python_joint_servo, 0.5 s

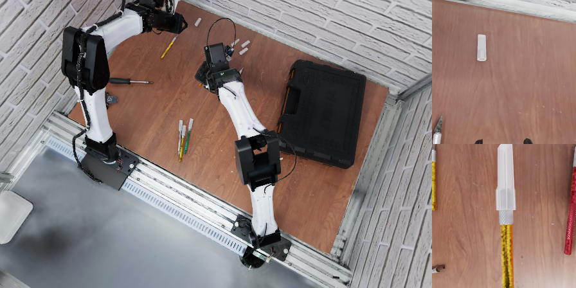R joints 44 131 113 -35 -8 48, 404 125 112, 31 52 -80, 6 -85 -53, 6. L joints 5 120 93 -22 13 -7, 557 311 117, 65 -18 -74, 2 -97 25, 26. Camera 11 -130 908, 23 12 -97, 47 -88 0
right.servo_j([0.771, 2.281, 1.965, -0.617, -0.147, 0.844])
right.gripper.move(0.006)
left.servo_j([0.080, 2.093, 1.624, -0.382, 0.231, -0.118])
left.gripper.move(0.026)

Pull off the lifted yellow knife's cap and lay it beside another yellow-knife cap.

right.gripper.move(0.000)
left.servo_j([0.032, 1.706, 1.125, -0.283, 0.660, -0.546])
left.gripper.move(0.046)
